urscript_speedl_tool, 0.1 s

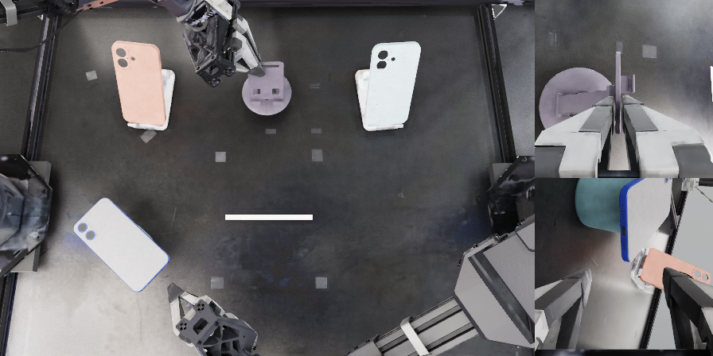R -127 701 26, -68 38 62, -29 -92 25, 50. L -21 664 367, 66 72 -24, 0 -32 -95, 3. Camera 805, -1 96 28, 100 1 0

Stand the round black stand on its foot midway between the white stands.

speedl(in_tool([0.000, 0.000, 0.000, 0.00, 0.00, 0.00]), a=5) # right
rq_move(44) # right
speedl(in_tool([-0.004, 0.002, 0.004, 0.00, 0.00, 0.00]), a=5) # left
rq_move(255) # left
